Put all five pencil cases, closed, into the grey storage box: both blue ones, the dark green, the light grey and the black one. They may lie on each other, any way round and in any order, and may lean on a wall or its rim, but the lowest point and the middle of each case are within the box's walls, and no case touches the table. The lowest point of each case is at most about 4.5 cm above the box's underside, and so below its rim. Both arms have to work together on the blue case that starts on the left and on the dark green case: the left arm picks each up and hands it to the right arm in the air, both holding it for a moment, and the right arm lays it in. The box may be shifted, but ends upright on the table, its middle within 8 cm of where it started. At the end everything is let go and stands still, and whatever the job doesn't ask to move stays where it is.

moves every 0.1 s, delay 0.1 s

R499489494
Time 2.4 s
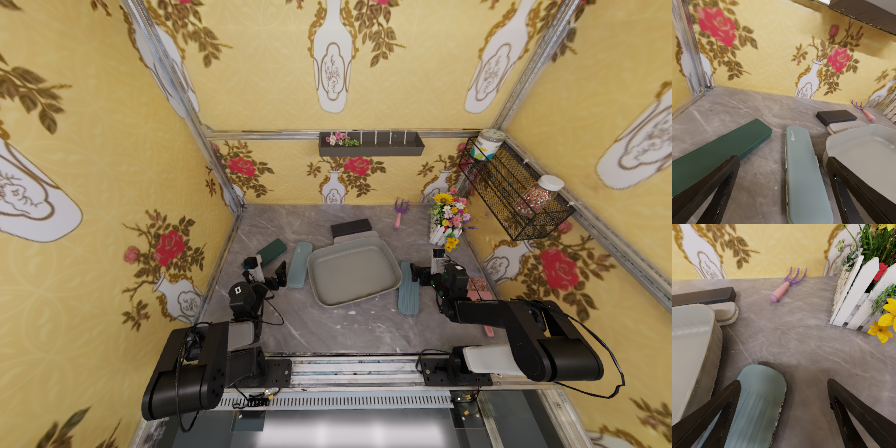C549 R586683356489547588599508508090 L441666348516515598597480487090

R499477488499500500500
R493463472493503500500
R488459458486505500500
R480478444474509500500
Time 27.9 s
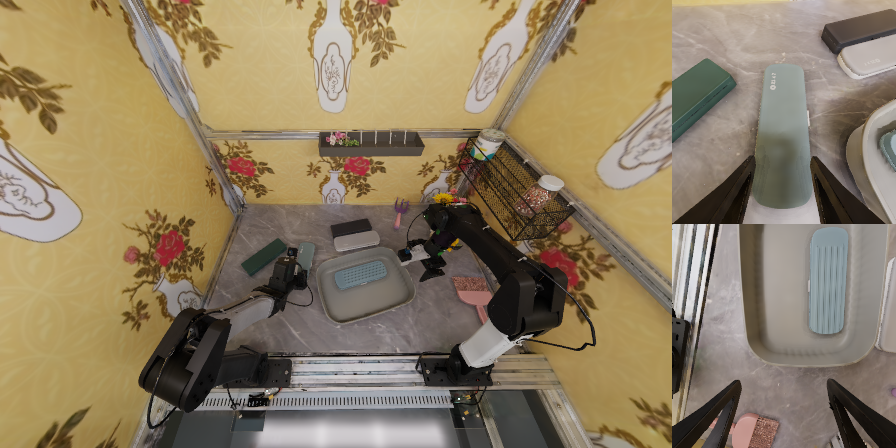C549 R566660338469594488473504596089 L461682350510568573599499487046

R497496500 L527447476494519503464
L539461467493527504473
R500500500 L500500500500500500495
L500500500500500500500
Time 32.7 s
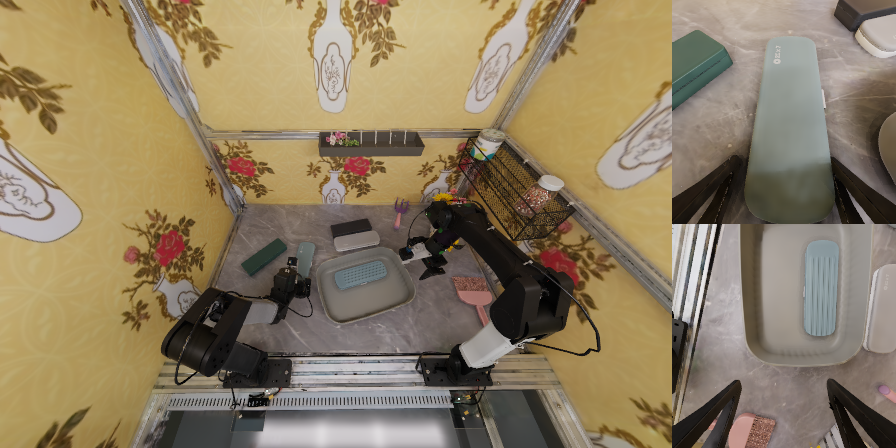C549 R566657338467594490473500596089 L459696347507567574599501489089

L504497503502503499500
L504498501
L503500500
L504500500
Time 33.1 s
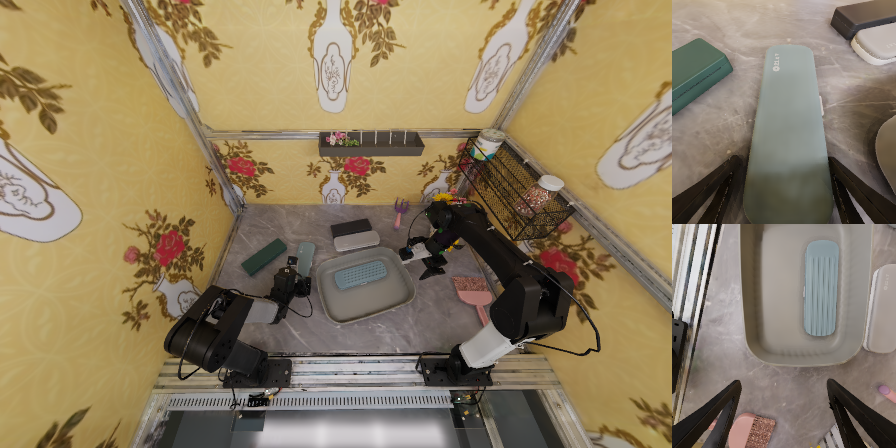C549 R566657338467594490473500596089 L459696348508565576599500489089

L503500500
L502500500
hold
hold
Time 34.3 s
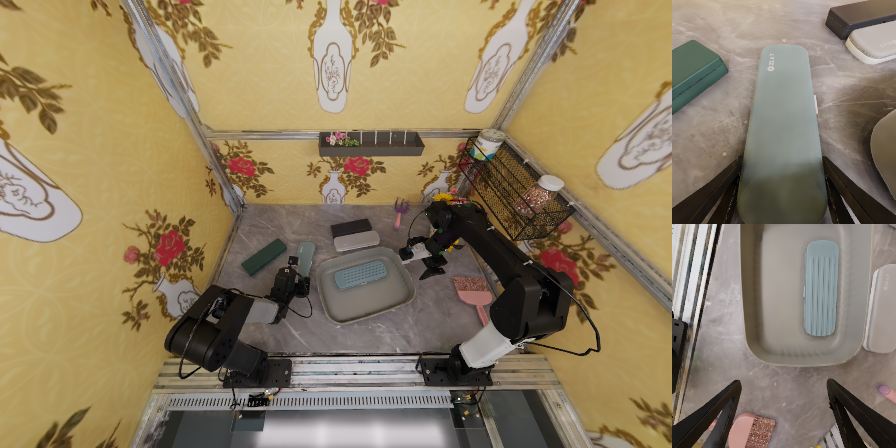C549 R566657338467594490473500596089 L460696348510565576599500486075

hold
hold
L498486499
L499472499
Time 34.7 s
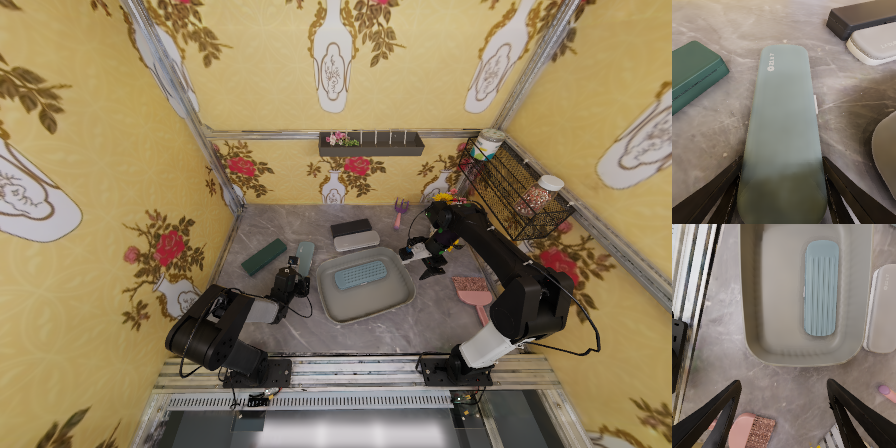C549 R566657338467594490473500596089 L460696348510565576599500487075

L501447491500502500490
L504428487501505500490
L518425475500514500490
L531436463496522502490
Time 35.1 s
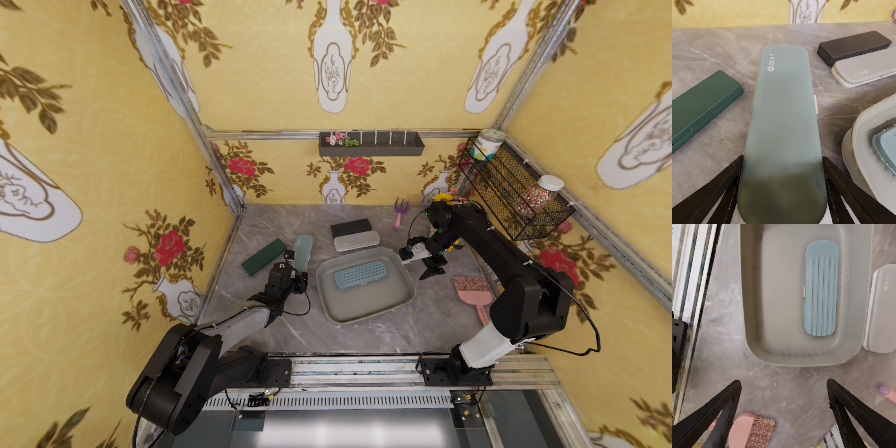C549 R566657338467594490473500596089 L460678347512560579599499486075

L547462455492532504490
L557478453491539506490
L564492457492543505490
L570494462496545503490
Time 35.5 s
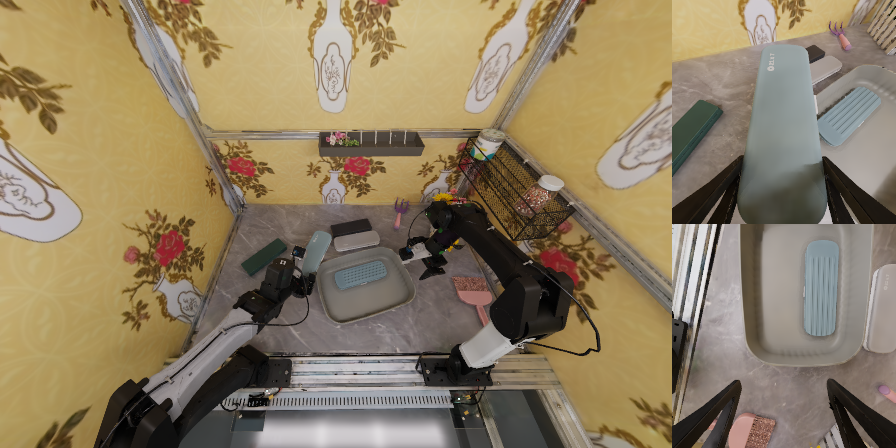C549 R566657338467594490473500596089 L474663336532562571591501458075

L574497468499546501490
L577498472501546499490
L578499478503545496490
L579498483505543493490
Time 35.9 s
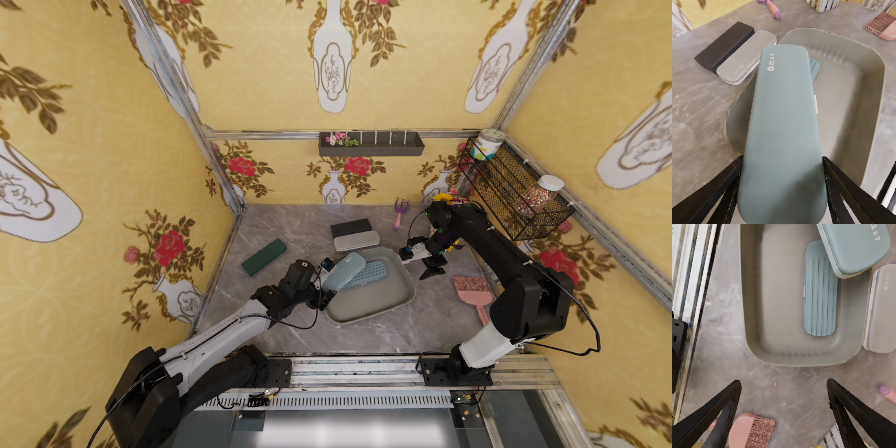C549 R566657338467594490473500596089 L495670326554571545565499424075

L567496492507535491490
L556494498508527490490
L537485502508518490490
L526479504508512490490
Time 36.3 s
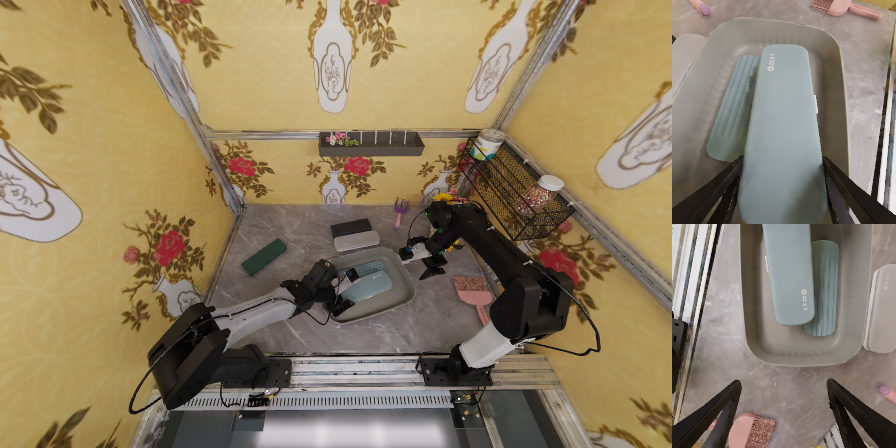C549 R566657338467594490473500596089 L511678322565572525539497408075

L518475503507508491490
L516476503506506492490
L514478502504505493490
L513479502504505493490
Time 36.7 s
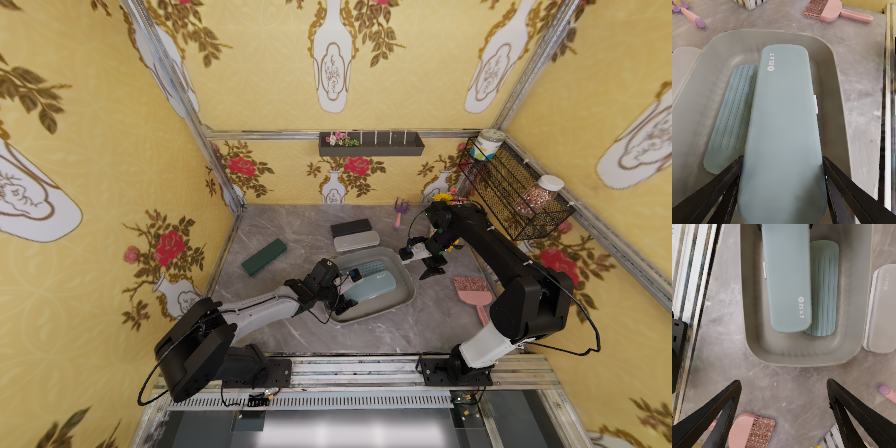C549 R566657338467594490473500596089 L513677323568569525535499406075

L511482501503505494490
L506488500502503496490
L502494499
L500497499
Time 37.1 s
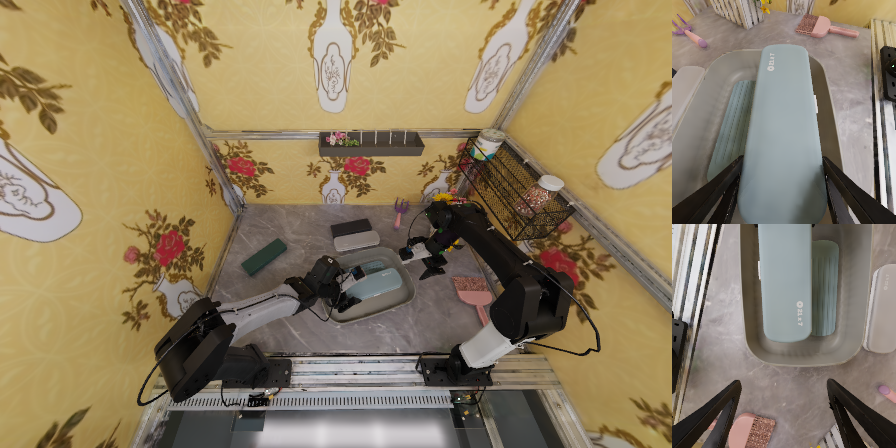C549 R566657338467594490473500596089 L516673323572565524531500405075

L500497500
L499498500
hold
hold
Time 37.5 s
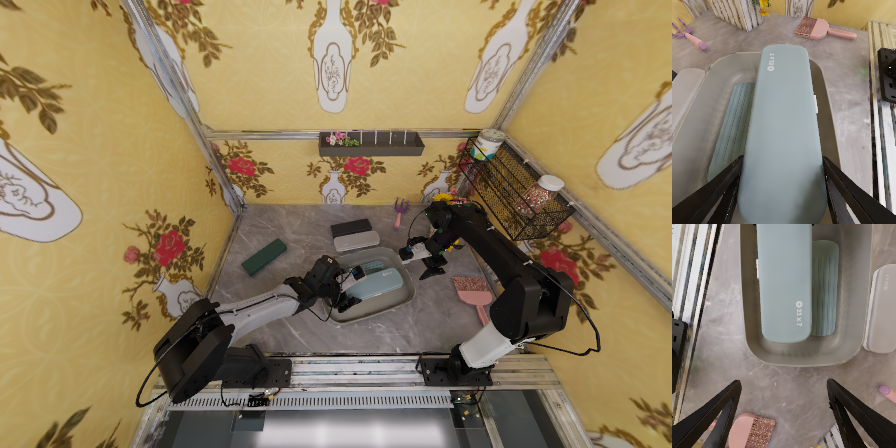C549 R566657338467594490473500596089 L516672323573565524531500405075

hold
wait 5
R487506497499499505500
R474511494497499509500
R454523489495498516500
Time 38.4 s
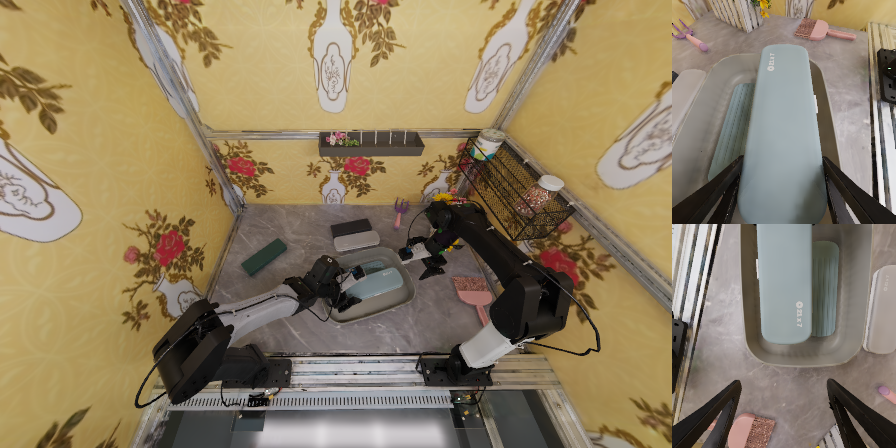C549 R564658338466594490472500596089 L516672323573564524531500405075

R441531486493499520500
R447532489495500518500
R457527496498502514500
R471520502501504510500
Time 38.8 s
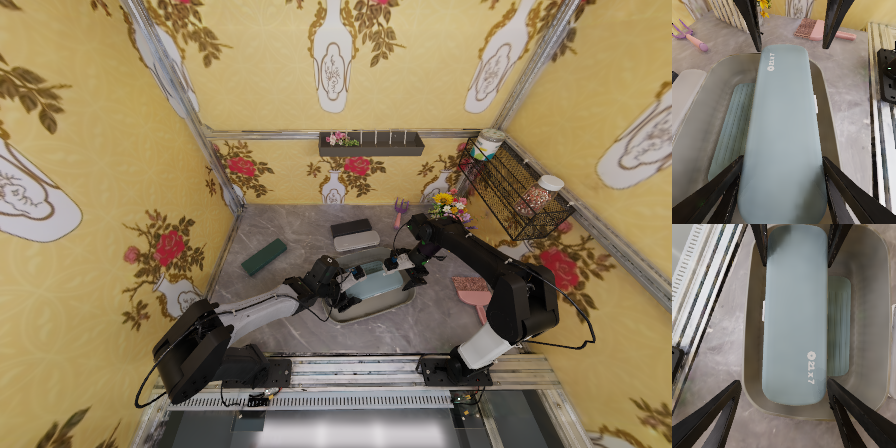C549 R550667332455587481467504594089 L516672323572565524531500405075

R478517503501504507500
R486512502500503505500
R491506502500503504500
R495503502500502503500
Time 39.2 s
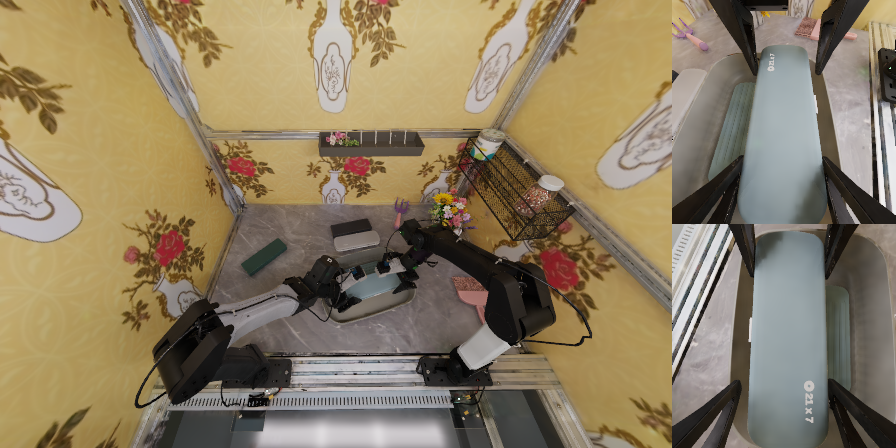C549 R544671332451586483468501595089 L516672323573565524531500405075

R496503499499502503500
R496503498498501503500
R497503497498501502500
R497502498499501502460
